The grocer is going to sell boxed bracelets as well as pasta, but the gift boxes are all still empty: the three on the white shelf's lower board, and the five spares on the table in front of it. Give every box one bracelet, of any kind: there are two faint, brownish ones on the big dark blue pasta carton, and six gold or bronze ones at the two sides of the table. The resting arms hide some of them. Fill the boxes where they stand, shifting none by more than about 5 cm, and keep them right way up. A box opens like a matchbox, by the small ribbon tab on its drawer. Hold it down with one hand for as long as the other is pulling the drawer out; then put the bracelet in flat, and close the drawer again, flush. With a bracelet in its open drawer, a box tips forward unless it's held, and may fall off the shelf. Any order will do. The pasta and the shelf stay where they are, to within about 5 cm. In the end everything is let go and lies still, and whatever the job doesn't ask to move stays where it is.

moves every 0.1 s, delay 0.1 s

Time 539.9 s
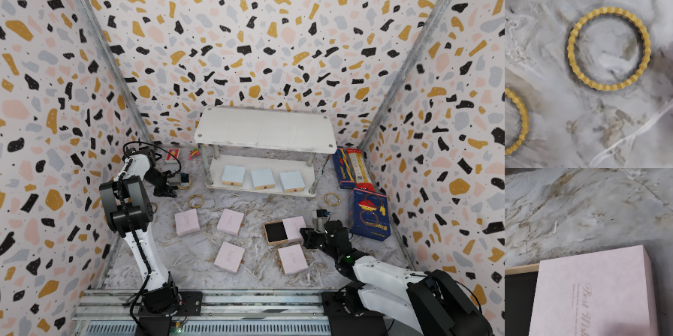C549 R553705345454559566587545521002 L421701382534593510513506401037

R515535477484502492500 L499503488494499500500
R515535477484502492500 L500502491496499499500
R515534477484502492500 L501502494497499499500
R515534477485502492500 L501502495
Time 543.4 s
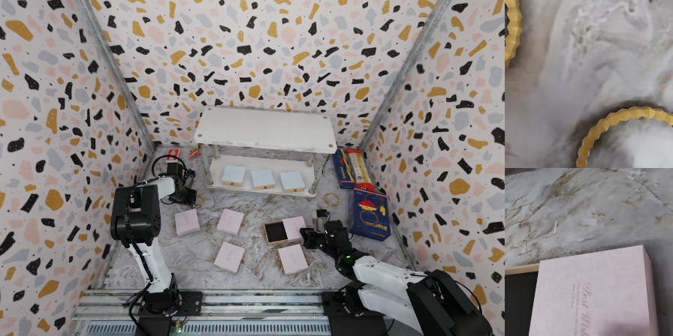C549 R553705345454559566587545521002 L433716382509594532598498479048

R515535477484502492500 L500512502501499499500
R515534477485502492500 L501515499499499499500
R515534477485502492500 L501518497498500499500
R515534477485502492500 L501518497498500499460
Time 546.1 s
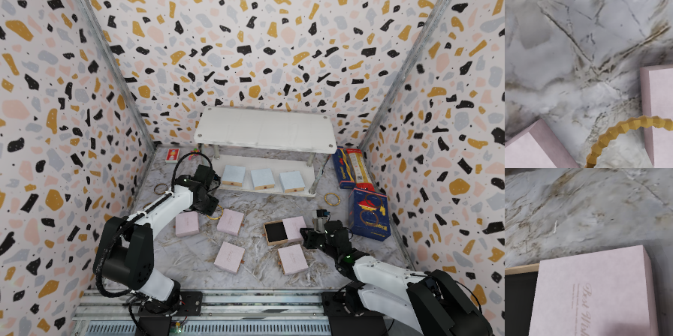C549 R553705345454559566587545521002 L460695360503595530593508463007

R515535477484502492500 L528492495505498502494
R515534477485502492500 L537492493505499503494
R515534477485502492500 L529491497505500502494
R515534477485502492500 L528492500505498502494
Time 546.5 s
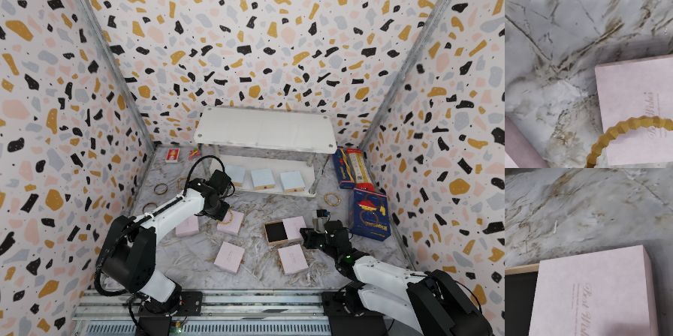C549 R553705345454559566587545521002 L472695355502596529591511459007

R515535477484502492500 L529492499505498502494
R515534477485502492500 L538492497505500502494
R515534477485502492500 L531493498505500501494
R515534477485502492500 L529493498505499501494
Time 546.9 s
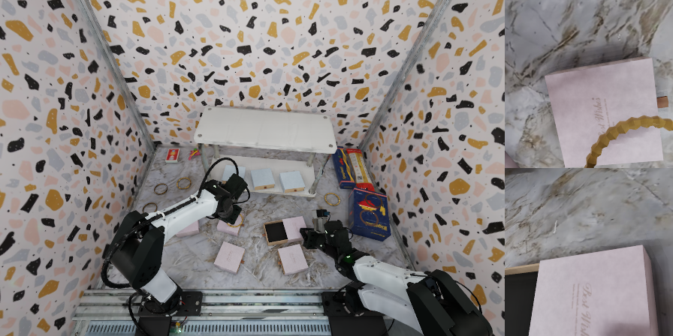C549 R553705345454559566587545521002 L481695353501596530590513457007

R515534477485502492500 L531493497505499501494
R515534477485502492500 L539492496505501502494
R515534477485502492500 L532492498505501501494
R515535477484502492500 L531493498505500501494
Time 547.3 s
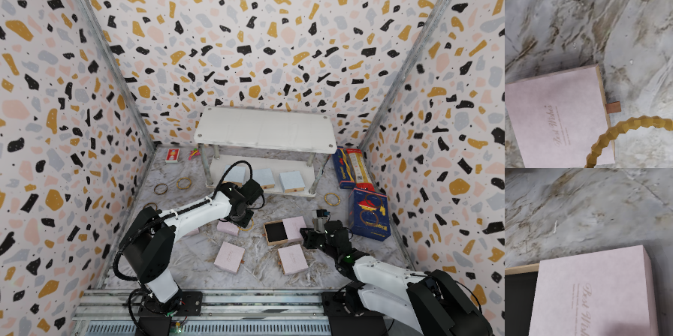C549 R553705345454559566587545521002 L491694350500595530588514454007

R515535477484502492500 L532493496505500501494
R515535477484502492500 L539493495505501501494
R515534477485502492500 L532493496504501501494
R515533477485502492500 L531494497504500501494
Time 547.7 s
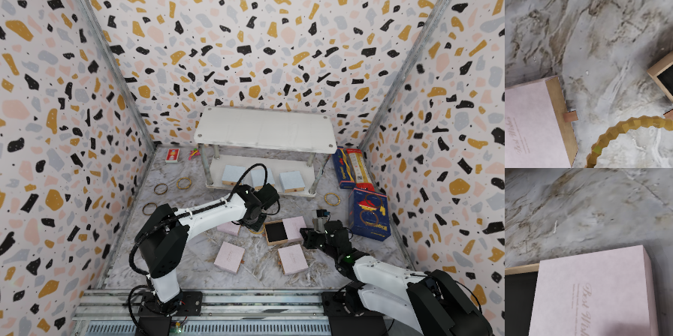C549 R553705345454559566587545521002 L504694346500595530585516450007

R515534477485502492500 L530495497504500501494
R515535477484502492500 L532495497505500501494
R515535477484502491500 L530496495505501500494
R515534477485502492500 L521495498505500500494
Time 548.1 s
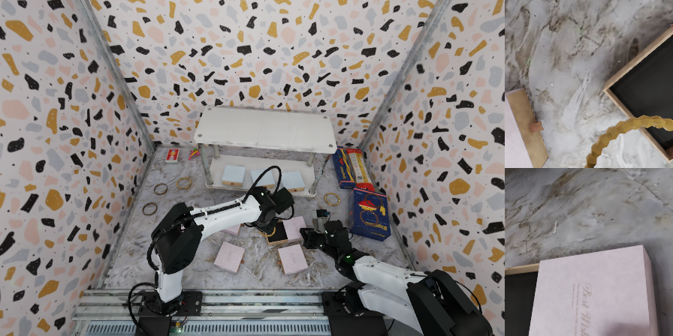C549 R553705345454559566587545521002 L512694345499595530584517449007

R515534477485502492500 L515498503505499500494
R515534477485502492500 L514500506505499500494
R515534477485502492500 L514501507505499499494
R515534477485502492500 L514501506505500499494
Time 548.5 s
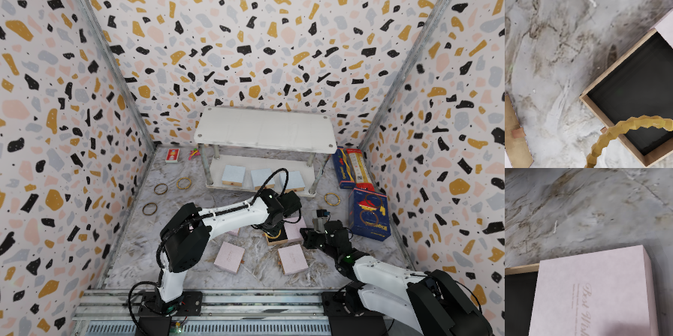C549 R553705345454559566587545521002 L516696344498595530584518449007

R515535477484502492500 L514499506505500498494
R515535477484502492500 L516498507505500498494
R515534477485502492500 L517498507505500497494
R515534477485502492500 L517498506505500497494
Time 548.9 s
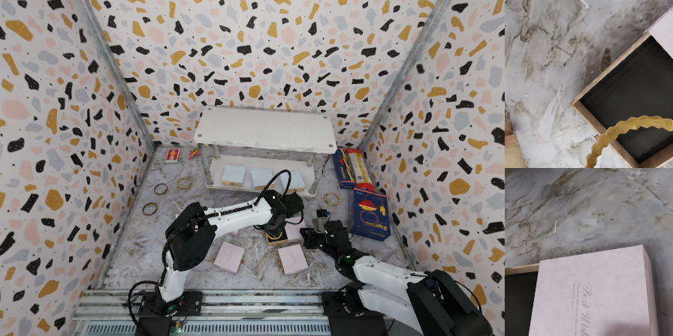C549 R553705345454559566587545521002 L518697345498595530584518448007

R515534477485502492500 L513497505505500497494
R515535477484502492500 L512496506505500497494
R515534477485502492500 L511495506506500497494
R515534477485502492500 L510495506505500497494
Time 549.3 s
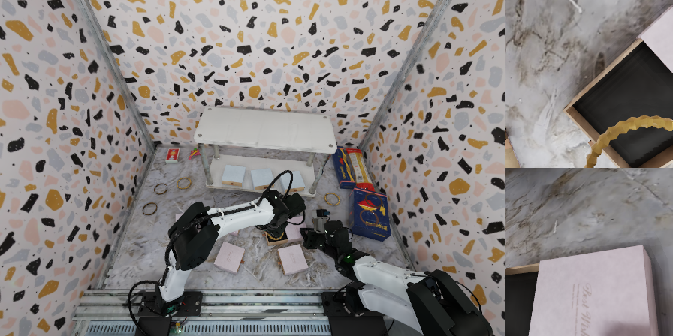C549 R553705345454559566587545521002 L519698345498595530583518448007

R515534477485502492500 L510495506505500497494
R515535477484502492500 L509495506505500498494
R515535477484502492500 L509495506505500498494
R515534477485502492500 L509495505505500498494
R515533477485502492500 L509495505505500497494
R515534477485502492500 L509495505505500498494
R515535477484502492500 L509495505505500498494
R515535477484502491500 L509495505505500498494
R515534477485502492500 L509495505505500498494
R515534477485502492500 L509495505505500498494
R515535477484502492500 L508495505505500498494
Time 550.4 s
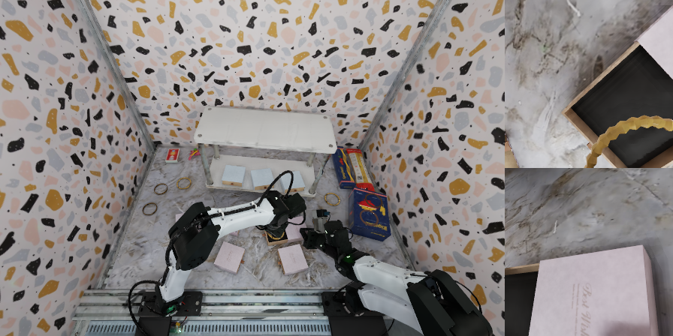C549 R553705345454559566587545521002 L520698345498595531583519448007

R515535477484502492500 L505497505503499498494
R515534477485502492500 L502498504
R515533477485502492500 L501499503
R515533477485502492500 L501499502
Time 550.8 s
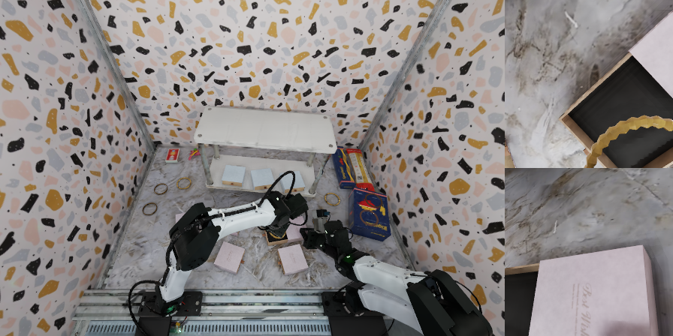C549 R553705345454559566587545521002 L522697346500594533584519448007

R515535477484502492500 L501499502
R515536477484502491500 L501499503
R515535477484502491500 L501499502
R515533477485502492500 L500499502
R515533477485502492500 L500499502
R515535477484502492500 L500500502
R515536477484502491500 L501506509502500498494
R515535477484502492500 L501512516503499497494
R515533477485502492500 L499517516502500498494
R515533477485502492500 L493522515
R515534477485502492500 L492522510
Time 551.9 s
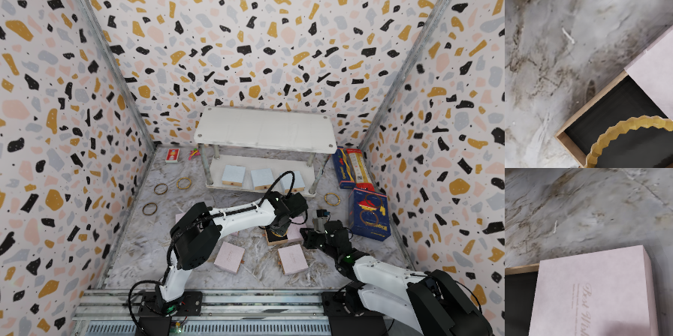C549 R553705345454559566587545521002 L523699348502593536585517449007

R515536477484502491500 L493520506
R515536477484502491500 L496518502
R515535477484502492500 L496518502500500501494
R515533477485502492500 L497515499499501502494
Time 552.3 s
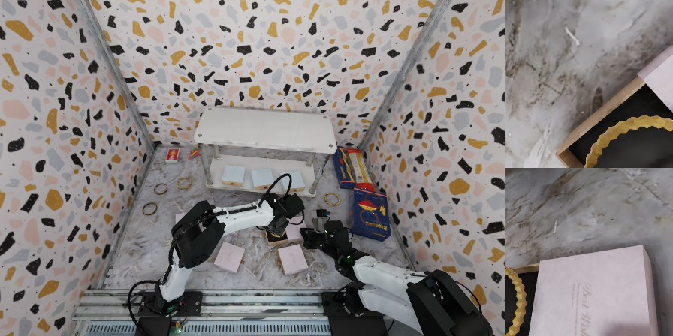C549 R553705345454559566587545521002 L522704350502593536585517450007

R515533477485502492500 L497513496499501503494
R515534477485502492500 L501511495
R515535477484502491500 L503509495
R515535477484502492500 L503506496
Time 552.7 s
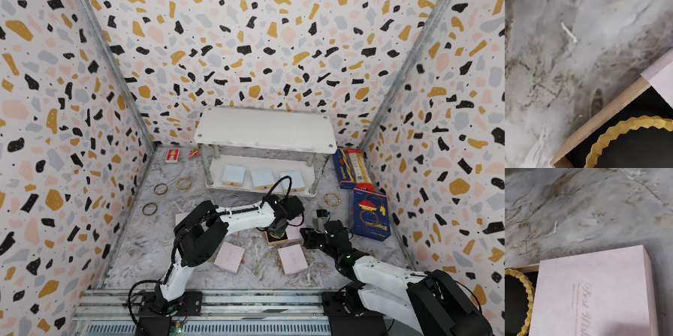C549 R553705345454559566587545521002 L522707349500594535584519449007

R515534477485502492500 L503504499499500497494
R515534477485502492500 L503501503498499493494
R515534477485502492500 L501503503497499490494
R515535477484502492500 L499504500496500489494
